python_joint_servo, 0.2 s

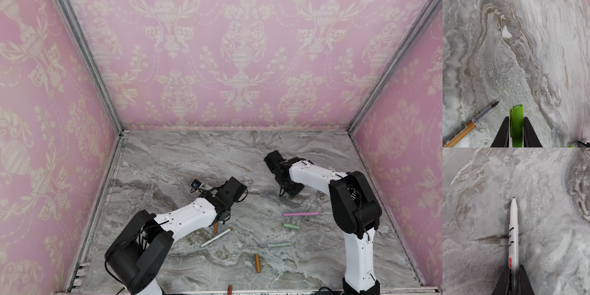R joints 25 123 85 -47 33 81, 412 -214 13, 30 -46 -84, -84 -54 0, 9. L joints -43 96 58 -22 -24 -90, 332 91 73, 62 -1 -79, 64 -58 50, 13. Camera -93 111 891, 63 -3 -78, -2 -100 2
right.servo_j([0.432, 2.148, 1.482, -0.814, 0.569, 1.408])
right.gripper.move(0.009)
left.servo_j([-0.749, 1.669, 1.004, -0.379, -0.424, -1.574])
left.gripper.move(0.013)

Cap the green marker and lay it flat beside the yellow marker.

right.servo_j([0.437, 2.078, 1.547, -0.942, 0.558, 1.403])
right.gripper.move(0.003)
left.gripper.move(0.006)
